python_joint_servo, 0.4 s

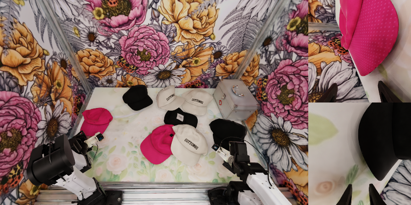R joints -3 43 13 -32 20 -53, 177 -370 36, 43 -37 -82, 58 -58 56, 27. L joints 35 99 12 62 12 90, 307 471 45, 85 32 -43, -36 -25 -90, 66. Camera -61 58 795, 64 -1 -76, -1 -100 0
right.servo_j([-0.044, 0.748, 0.225, -0.550, 0.354, -0.930])
right.gripper.move(0.027)
left.servo_j([0.607, 1.736, 0.207, 1.074, 0.217, 1.571])
left.gripper.move(0.066)

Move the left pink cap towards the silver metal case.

right.gripper.move(0.028)
left.servo_j([0.580, 1.807, 0.291, 1.067, 0.185, 1.555])
